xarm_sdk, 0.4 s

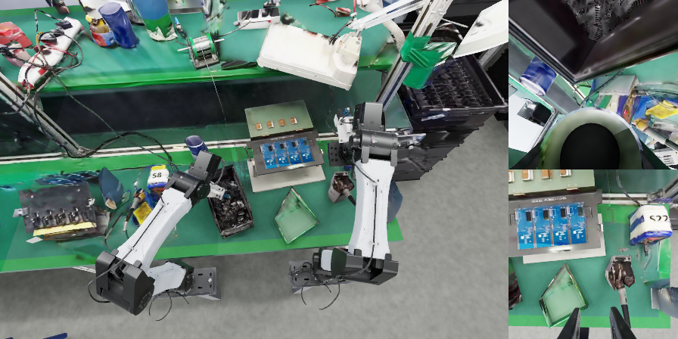R 279 -274 305, 45 2 -89, 2 -100 -1, 29. L 291 177 184, 53 31 -79, -82 44 -37, 69. Camera -108 -20 980, 47 -1 -88, -7 -100 -2
right.set_servo_cartesian([279.2, -273.9, 305.0, -179.2, -26.7, 0.5])
right.set_gripper_position(259)
left.set_servo_cartesian([291.0, 177.0, 183.5, -154.8, 28.9, -105.6])
left.set_gripper_position(618)

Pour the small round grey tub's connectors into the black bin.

right.set_servo_cartesian([279.1, -273.8, 305.0, -179.2, -26.7, 0.5])
right.set_gripper_position(265)
left.set_servo_cartesian([278.5, 185.9, 165.2, -152.0, -7.4, -87.9])
left.set_gripper_position(517)
